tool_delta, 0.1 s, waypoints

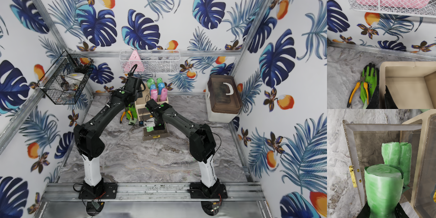R -42 763 465, -13 97 23, -12 -24 96, 27. L -190 612 637, -16 57 81, 98 1 18, 8. Camera 886, 0 78 62, 100 0 0

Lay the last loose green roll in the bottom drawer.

R513508500499504494473 L500500499500499501492
